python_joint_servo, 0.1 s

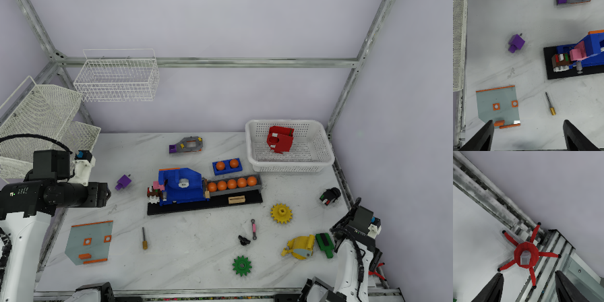R joints -35 56 31 -42 33 2, 117 -498 89, -4 -64 -77, -69 -54 49, 54. L joints 7 64 80 -75 4 6, 249 323 267, 51 -1 -86, -1 -100 0, 71. Camera -120 -41 891, 65 -2 -76, -2 -100 1
right.servo_j([-0.608, 0.969, 0.540, -0.738, 0.580, 0.043])
right.gripper.move(0.054)
left.servo_j([0.115, 1.113, 1.391, -1.308, 0.064, 0.099])
left.gripper.move(0.071)

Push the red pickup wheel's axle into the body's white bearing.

right.servo_j([-0.617, 1.002, 0.537, -0.756, 0.566, 0.017])
right.gripper.move(0.055)
